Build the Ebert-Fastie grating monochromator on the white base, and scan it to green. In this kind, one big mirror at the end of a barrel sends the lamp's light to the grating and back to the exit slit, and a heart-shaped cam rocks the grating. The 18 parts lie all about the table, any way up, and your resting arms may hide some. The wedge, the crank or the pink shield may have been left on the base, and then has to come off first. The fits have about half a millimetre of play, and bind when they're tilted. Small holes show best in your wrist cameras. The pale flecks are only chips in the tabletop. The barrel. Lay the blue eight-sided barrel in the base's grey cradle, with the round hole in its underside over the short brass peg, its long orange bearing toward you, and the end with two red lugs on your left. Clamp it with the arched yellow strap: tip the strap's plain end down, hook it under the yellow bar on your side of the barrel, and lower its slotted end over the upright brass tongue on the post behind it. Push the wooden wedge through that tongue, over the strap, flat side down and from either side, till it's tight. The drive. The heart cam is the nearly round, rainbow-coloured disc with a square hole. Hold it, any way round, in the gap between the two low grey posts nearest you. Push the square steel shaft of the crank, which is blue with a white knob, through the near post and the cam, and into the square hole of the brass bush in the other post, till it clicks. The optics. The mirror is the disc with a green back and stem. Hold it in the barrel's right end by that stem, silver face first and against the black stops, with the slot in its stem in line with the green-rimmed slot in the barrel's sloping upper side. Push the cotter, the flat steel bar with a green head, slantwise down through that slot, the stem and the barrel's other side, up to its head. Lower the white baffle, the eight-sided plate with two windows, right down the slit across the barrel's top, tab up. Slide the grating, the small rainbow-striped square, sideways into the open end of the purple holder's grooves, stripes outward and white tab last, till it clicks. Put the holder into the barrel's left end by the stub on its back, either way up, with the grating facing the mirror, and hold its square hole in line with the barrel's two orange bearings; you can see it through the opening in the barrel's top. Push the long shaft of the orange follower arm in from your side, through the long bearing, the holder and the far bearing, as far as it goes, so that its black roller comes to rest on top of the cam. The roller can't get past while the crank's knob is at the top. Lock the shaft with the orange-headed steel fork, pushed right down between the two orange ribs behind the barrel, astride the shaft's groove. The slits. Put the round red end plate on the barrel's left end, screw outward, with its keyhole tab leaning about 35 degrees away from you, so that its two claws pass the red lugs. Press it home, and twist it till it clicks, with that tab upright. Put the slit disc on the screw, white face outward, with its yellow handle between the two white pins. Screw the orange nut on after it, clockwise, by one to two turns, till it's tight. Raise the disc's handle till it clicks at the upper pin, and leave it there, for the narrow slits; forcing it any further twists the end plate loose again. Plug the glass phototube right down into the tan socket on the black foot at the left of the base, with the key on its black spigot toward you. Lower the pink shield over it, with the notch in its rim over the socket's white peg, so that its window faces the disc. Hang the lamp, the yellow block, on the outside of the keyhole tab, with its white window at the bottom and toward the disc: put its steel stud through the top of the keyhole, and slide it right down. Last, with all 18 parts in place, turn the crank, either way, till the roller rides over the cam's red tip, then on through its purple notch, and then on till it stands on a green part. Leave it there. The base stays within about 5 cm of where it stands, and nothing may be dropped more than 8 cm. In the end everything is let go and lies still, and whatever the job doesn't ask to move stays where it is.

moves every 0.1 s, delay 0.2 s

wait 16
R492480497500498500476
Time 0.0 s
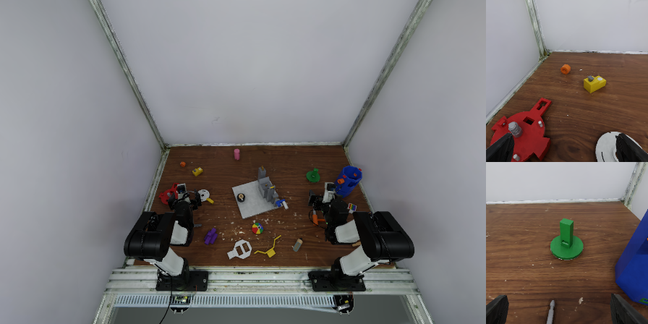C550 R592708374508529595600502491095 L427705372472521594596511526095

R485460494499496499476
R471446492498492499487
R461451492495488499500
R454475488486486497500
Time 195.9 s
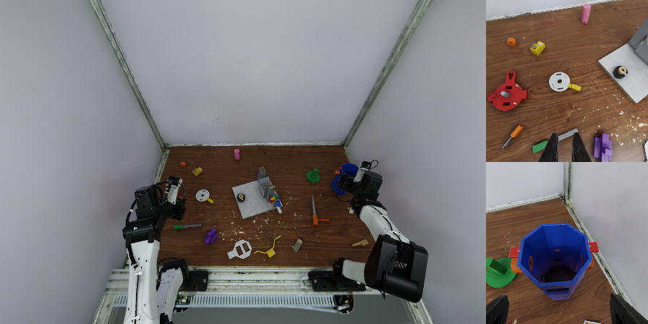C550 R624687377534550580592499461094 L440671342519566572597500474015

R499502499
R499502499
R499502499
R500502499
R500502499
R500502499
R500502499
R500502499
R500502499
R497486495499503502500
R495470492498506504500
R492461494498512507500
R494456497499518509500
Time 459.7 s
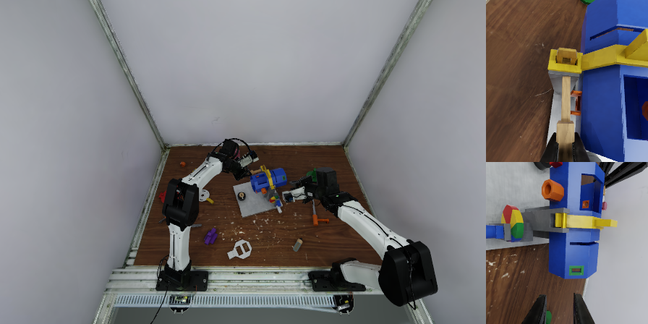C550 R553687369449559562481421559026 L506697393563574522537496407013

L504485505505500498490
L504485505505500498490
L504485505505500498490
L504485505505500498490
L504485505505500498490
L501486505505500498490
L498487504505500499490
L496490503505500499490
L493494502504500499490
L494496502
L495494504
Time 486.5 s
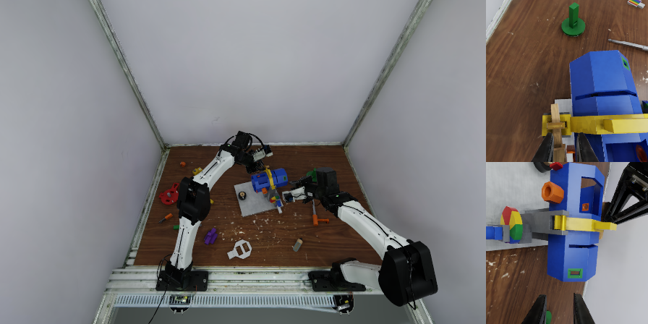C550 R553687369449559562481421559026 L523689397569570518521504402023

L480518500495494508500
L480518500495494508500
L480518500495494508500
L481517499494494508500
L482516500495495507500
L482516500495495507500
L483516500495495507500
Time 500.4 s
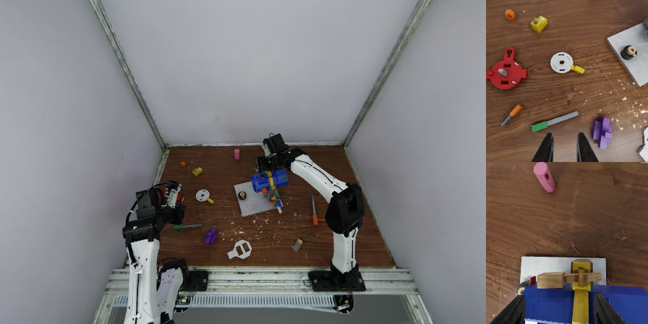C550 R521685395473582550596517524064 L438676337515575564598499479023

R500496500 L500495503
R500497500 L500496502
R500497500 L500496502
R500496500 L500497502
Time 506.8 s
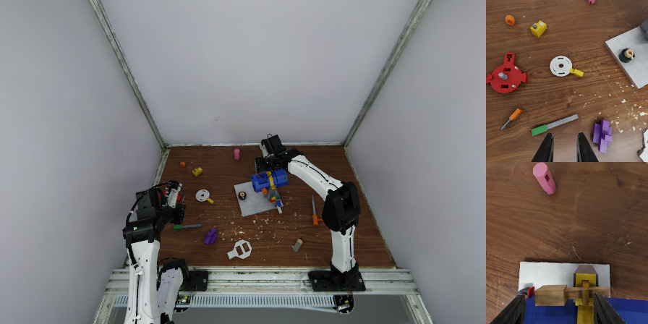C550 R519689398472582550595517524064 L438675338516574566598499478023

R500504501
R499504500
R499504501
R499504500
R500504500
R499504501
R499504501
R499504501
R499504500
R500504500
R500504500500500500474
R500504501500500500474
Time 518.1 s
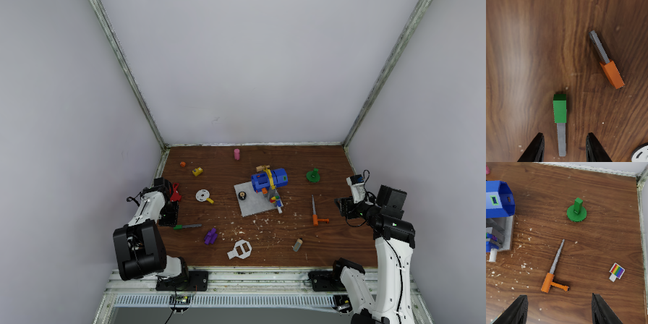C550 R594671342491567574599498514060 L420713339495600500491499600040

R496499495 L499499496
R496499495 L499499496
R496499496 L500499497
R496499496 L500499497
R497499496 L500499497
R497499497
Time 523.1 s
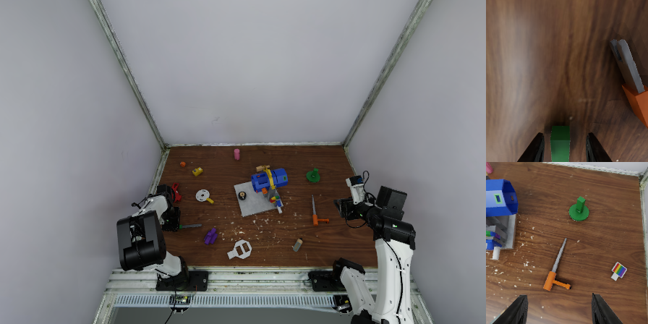C550 R594670341490567573599499515060 L419725338495600499488501599040

L501504497
L501504497
L501504497
L501504497
L501504498
L501503498
L500502499
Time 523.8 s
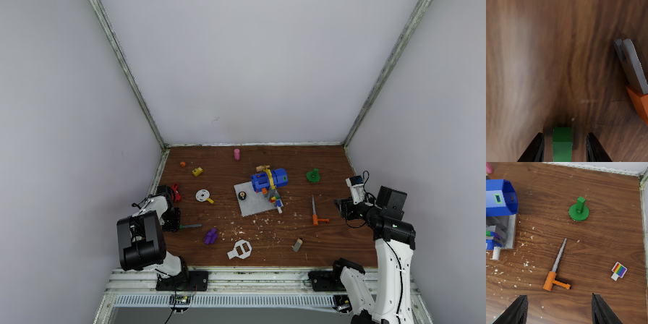C550 R594670341490567573599499515060 L419726338495600499488501599040

hold
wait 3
L501501500500500500467
L501501500500500500467
L500501500500500500483
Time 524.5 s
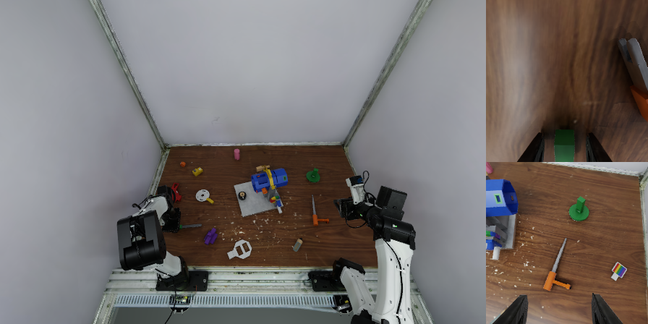C550 R594670341490567573599499515060 L419726337495600498489501599032

L500500500500500500492
L501500500500500500492
L501500500500500500492
hold
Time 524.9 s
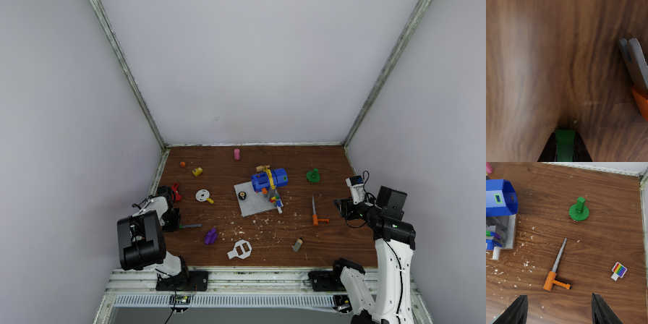C550 R594670341490567573599499515060 L419726337495600498489501599016

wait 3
R494486503501497502461 L500494500
R487473506502495503461 L500488500
R483466508502493504479 L500483500
R473471511501489508500 L500475501
R465479512499486511500 L499467504
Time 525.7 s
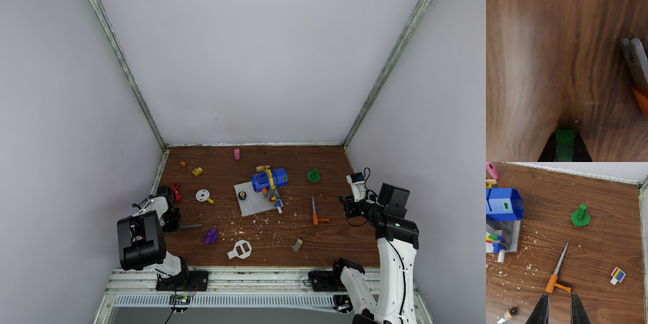C550 R591664342487565575598498518022 L419726337495600497489502599016

R463489511498486512500 L497459509504500501490
R466494508498488511500 L495454512505500502490
R471496507499490510500 L494451514505500503490
R480495507500493508500 L495461509504500502490
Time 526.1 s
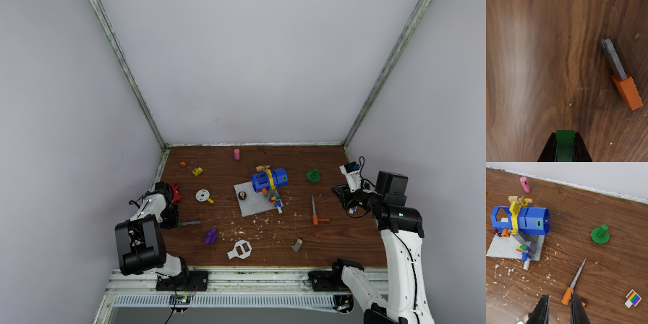C550 R581656345471562573594505533021 L419718339495600500489500599016

R481499508501493507500 L494462511505500503490
R479505507501493507500 L493462513506500505490
R475510507501491507500 L490455520509501507490
R481513506500493506500 L491462518509501506490
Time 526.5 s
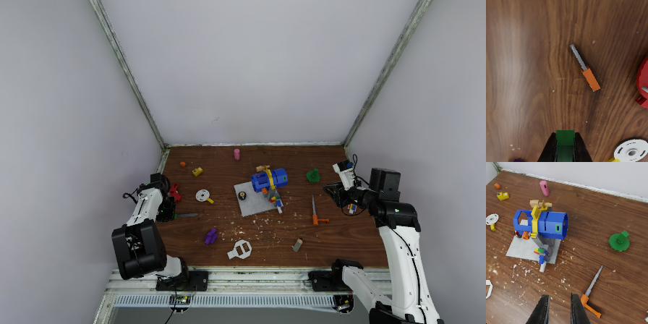C550 R574655346460560570590512542021 L417708344492600504489495599016

R486514511499497504500 L492465522511502506490
R488514515 L494467526512503507490
R487517519 L493462535514505509490
R494517517 L495467531513505508490
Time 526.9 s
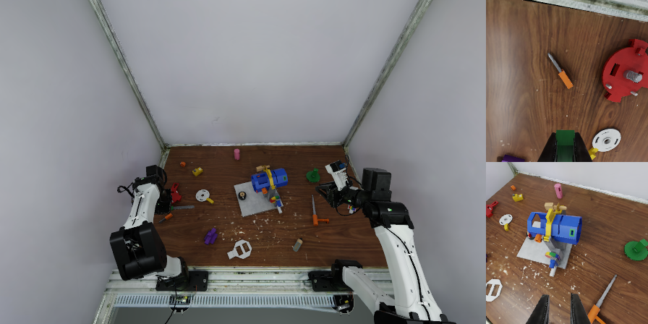C550 R568657347452557567586515549021 L414699349486598512490486599016

R501513514499504500500 L498470535514506508490
R504509510500504500500 L501473540514507507490
R504508507500503500500 L504470549517508508490
R504508505499503499500 L501473542515506506490
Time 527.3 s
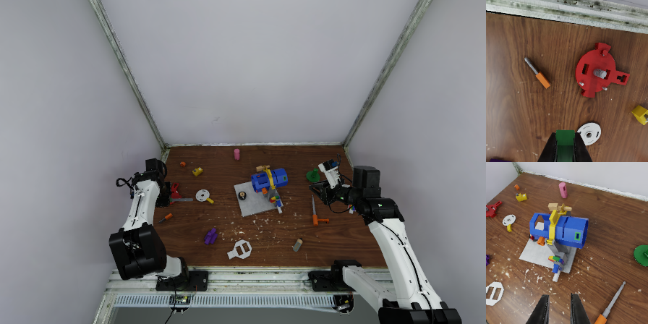C550 R564660350450557565585518550021 L413692356481596522495477597016

R504508504499503499500 L505474541516507506490
R504508504499503499500 L510474543516508506490
R504508504499503499500 L516471551518510506490
R504508504 L512473544516508505490
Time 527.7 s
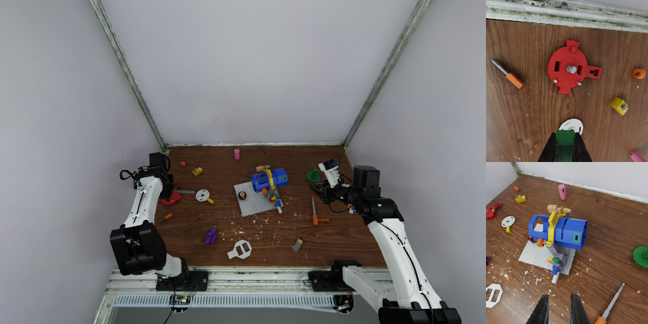C550 R564660351450557565585517550021 L415688366478592532503467595016

R504508504 L514472543517508504490
R503508503 L518471543517509504490
R504509503 L525469549519511503490
R504509503 L520471542517509503490
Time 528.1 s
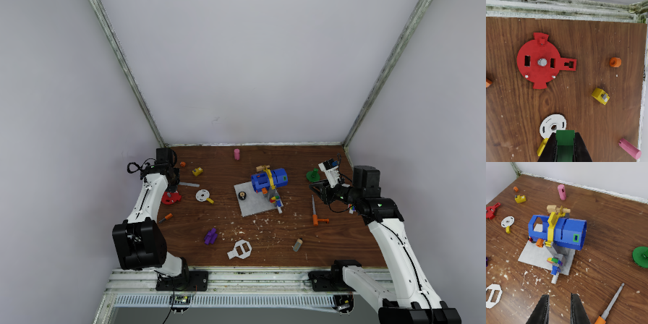C550 R564660351450557566585517550021 L420685375478588543512459590016

R503508503 L522471540517509502490
R503509503 L527469540517510501490
R503509503 L534467544519512501490
R503508503 L528469538517510501490
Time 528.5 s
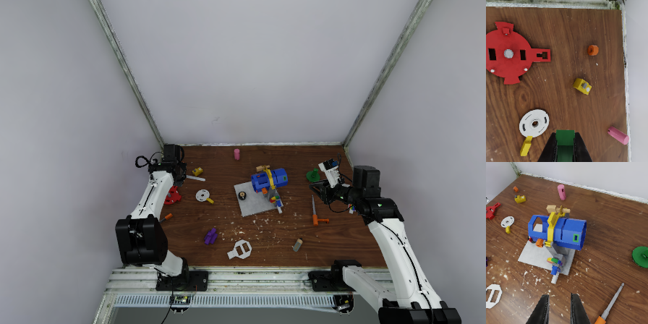C550 R564660351450557566585517550021 L427683384481583552521451585016

R503508503 L530469536517511500490
R503508503 L533468535517511499490
R503508503 L541466537518513499490
R503508503 L535468532516511498490
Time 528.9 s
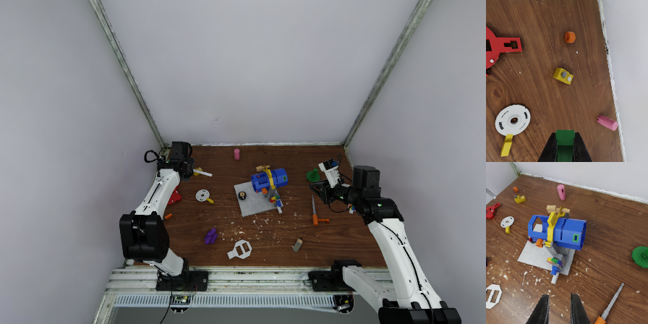C550 R564660351450557566585517550021 L435680391486578561530445578016

R503507503 L537467530517512497490
R502505502 L539466529517512497490
R501502501 L547465530518514497490
R501502501 L541467527516512497490
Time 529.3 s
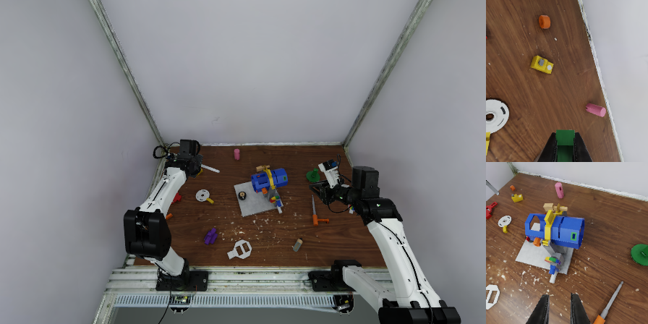C550 R565662352452557566586517548021 L445678396492573567537439570016

L541467525516512496490
L542465523516512496490
L550463523517514495490
L543465521516512495490
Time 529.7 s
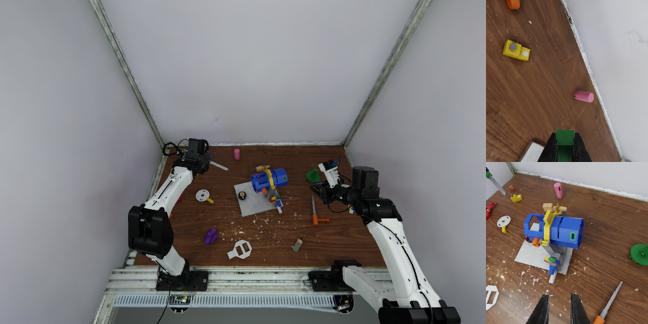C550 R565662352452557566586517548021 L456676400501569572543434562016

L543464518516513495490
L545464516516513495490
L552462516517515494490
L545464515515513494490
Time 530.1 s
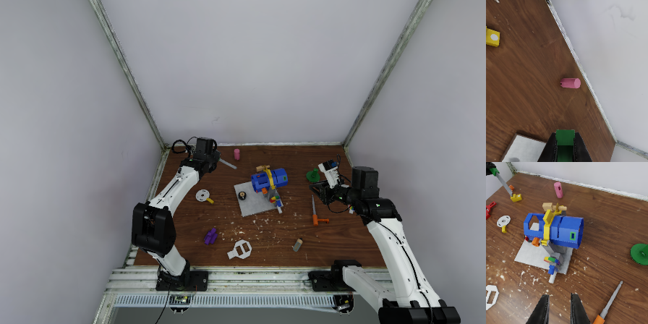C550 R565662352452558566586517548021 L467674402510564576548430553016

L545463513515512494490
L546462510516513494490
L554461508517515493490
L545463508515512493490
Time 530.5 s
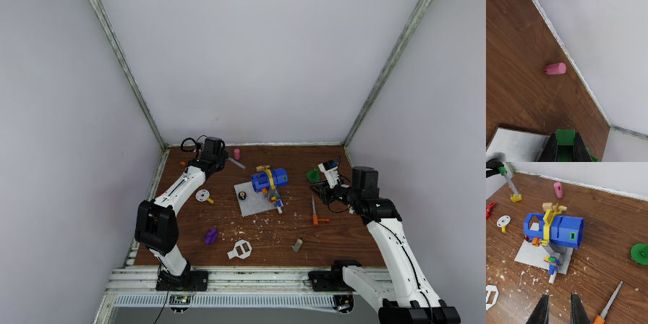C550 R565662352452558566586517548021 L479672403519560578552427544016

L545464506515512493490
L547463505515513493490
L554461502516515492490
L545462503514513492490
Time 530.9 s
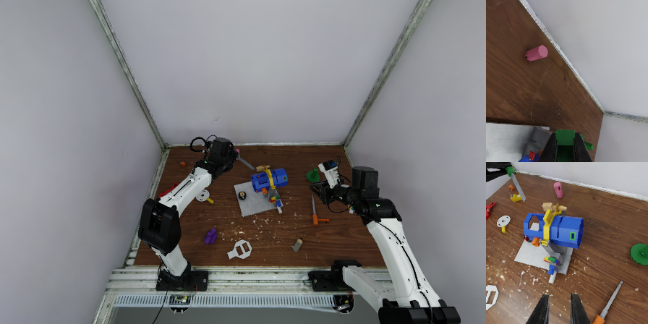C550 R565662352452558566586517548021 L490670402529556578554423534016

L545462501514513492490
L546460499515513491490
L553459496516515491490
L546462496514513492490
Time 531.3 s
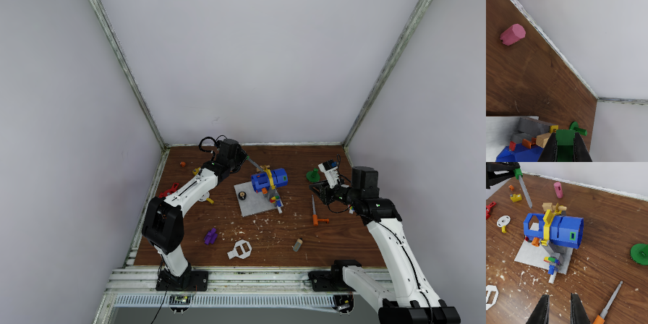C550 R565662352452558566586517548021 L502669400539551577555421525016

L545462495514513491490
L545461493514513491490
L551460490515514490490
L544461492514513491490
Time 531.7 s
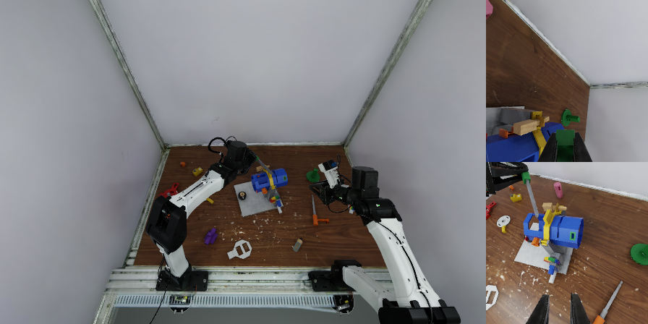C550 R565662352452558566586517548021 L513667397548547574556418516016

L544461489514513490490
L544460488514513490490
L549460484514515489490
L542462486513513490490
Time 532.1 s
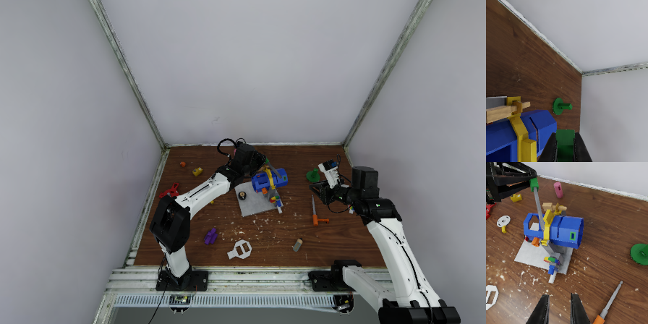C550 R565662352452558566586517548021 L524666392557543570555417507016

L541463485513513489490
L541462483513513489490
L543463480513514489490
L545466475512515489490
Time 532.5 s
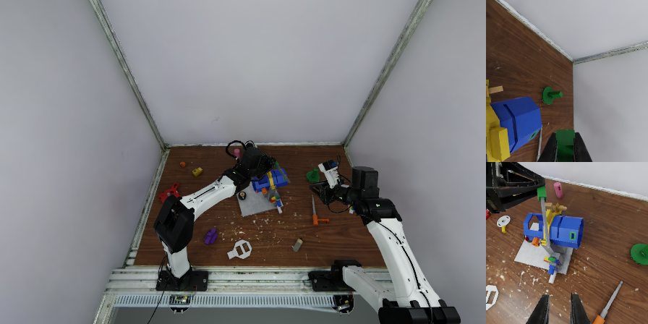C550 R565662352452558566586517548021 L534665386565539565552415498016

L542467476512514489490
L537468479512513489490
L527469487511510490490
L522474489510508490490
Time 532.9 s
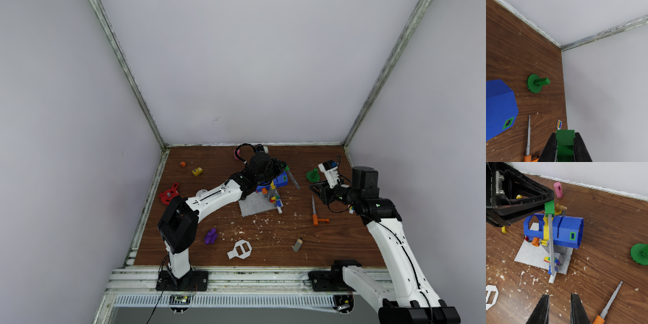C550 R565662352452558566586517548021 L545664379574534559549413489016

L519479489509507491490
L520482487508508491490
L519484487508508492490
L518483489508507492490
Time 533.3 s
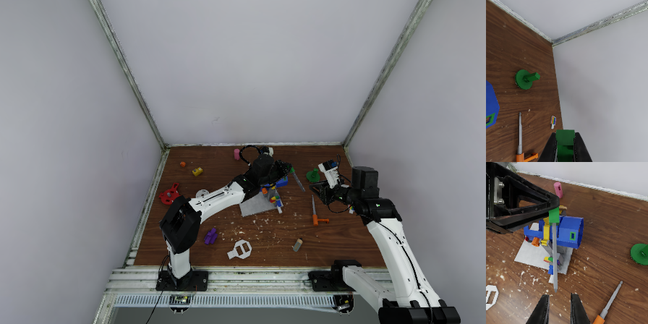C550 R565662352452558566586517548021 L549663376577530556545412484016

L516482490508507492490
L516482490507506492490
L515482490507506492490
L515482491507506493490
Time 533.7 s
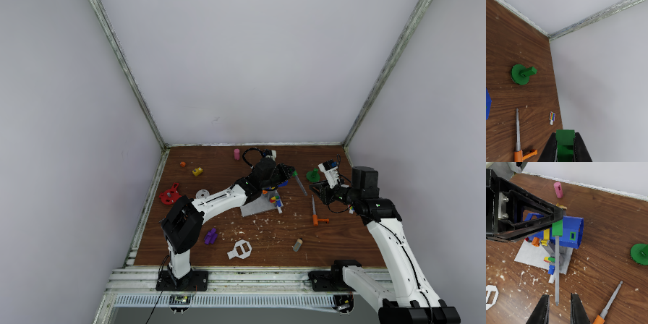C550 R565662352452558566586517548021 L552665373579528554544412482016

L513482493507506493490
L511480495507505493490
L510479495507505493490
L509479495506504493490
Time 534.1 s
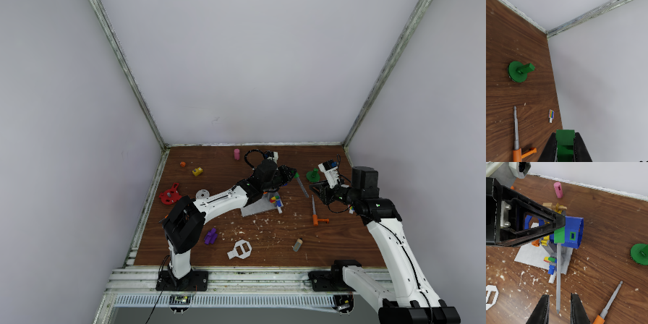C550 R565662352452558566586517548021 L554666372581528552543412480016

L509480495506504493490
L509480495506504493490
L509480496506504493490
L509479496506504493490
